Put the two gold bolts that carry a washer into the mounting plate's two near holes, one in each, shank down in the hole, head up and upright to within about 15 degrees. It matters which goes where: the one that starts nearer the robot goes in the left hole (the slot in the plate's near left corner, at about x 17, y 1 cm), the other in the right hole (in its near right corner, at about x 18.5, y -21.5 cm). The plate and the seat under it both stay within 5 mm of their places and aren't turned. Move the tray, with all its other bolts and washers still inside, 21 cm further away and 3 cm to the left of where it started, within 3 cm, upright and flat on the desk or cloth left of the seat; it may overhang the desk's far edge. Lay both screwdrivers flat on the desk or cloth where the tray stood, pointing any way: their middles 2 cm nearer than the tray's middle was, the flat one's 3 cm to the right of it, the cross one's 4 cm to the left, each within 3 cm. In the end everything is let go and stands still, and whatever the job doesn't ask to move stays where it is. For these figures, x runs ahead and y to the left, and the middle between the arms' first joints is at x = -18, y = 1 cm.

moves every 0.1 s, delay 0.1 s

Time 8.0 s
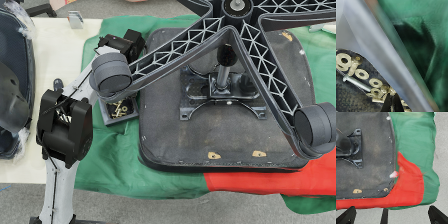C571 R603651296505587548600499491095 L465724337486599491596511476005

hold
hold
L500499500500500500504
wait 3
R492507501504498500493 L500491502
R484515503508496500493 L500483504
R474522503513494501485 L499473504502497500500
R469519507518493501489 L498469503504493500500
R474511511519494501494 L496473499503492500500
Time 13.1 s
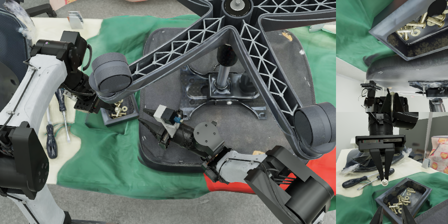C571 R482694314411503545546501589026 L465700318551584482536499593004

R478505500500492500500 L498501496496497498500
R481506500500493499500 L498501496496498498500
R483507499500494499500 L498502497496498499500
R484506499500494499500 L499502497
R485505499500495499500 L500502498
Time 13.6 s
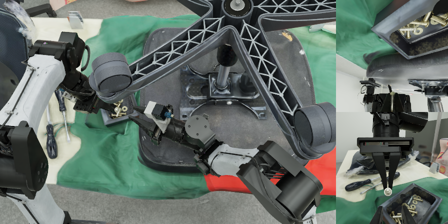C571 R476694315408502539539501592026 L465699318553583481534500594004

R485505499500495499500 L500502499
R486505498500496500500 L500502500
R489505498500496499500 L499502500
R492506497500497499500
R494504498
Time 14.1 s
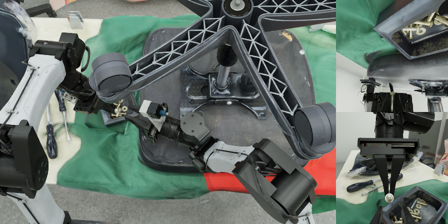C571 R473694315407501536536501593026 L465700317553582480533502594004

R494504498
R494503499
R495503498
R497502498
R498501499
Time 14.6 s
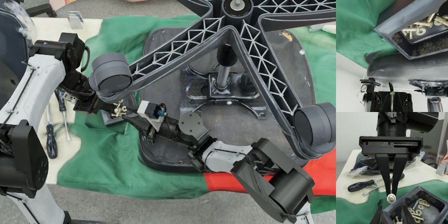C571 R472695315406502534534501594026 L465700317553582480533502594004

hold
hold
hold
hold
R497501502
R494502503
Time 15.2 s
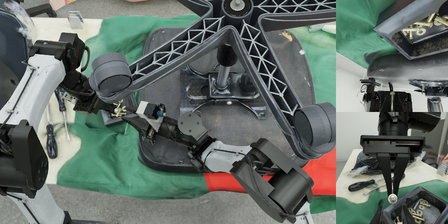C571 R472695315406502534534501594026 L465700317553582480533502594004

R494502503
R494503503
R494502503
R494501504
R494501505
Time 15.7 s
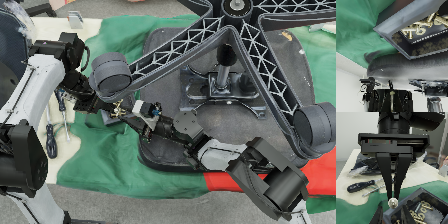C571 R469696316406502533533500594026 L465700317553582480533502594004

R493501505
R495502505
R498502503
R500502502
R501501502
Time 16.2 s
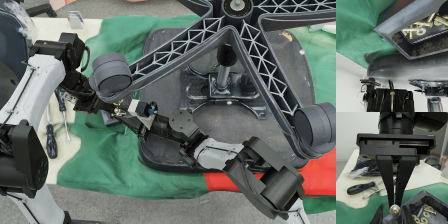C571 R466696316405502532532500595026 L465700317553582480533502594004

R501501502
R501500502
R501500502
R501500502
hold
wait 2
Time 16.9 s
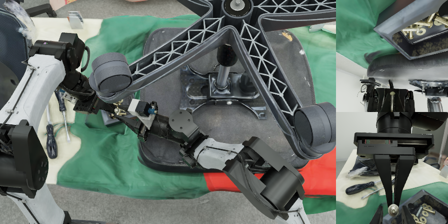C571 R466696317406502533533501594026 L465700317553582480533502594004

hold
R503497500
R506494500
R506494500
R506494500
R505493499
R505493499
R504491499
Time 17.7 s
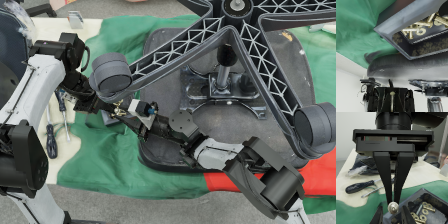C571 R467697317406503534534501594026 L465700317553582480533502594004

R502489499
R501488500
R501492500
R501498500
hold
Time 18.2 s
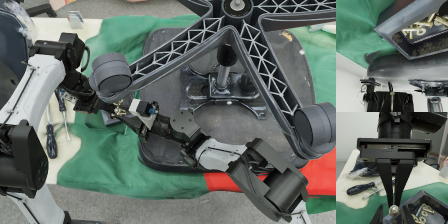C571 R467695316406502534534501594026 L465700317553582480533502594004

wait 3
R500500500500500500494
R500500500500500500494
R500500500500500500488
R500500500500500500489
R500500500500500500491
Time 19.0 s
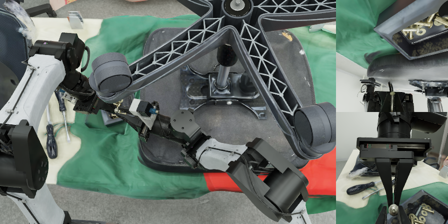C571 R467695316406502534534501594013 L465700317553582480533502594004

R500500500500500500494
R500500500500500500495
hold
hold
hold
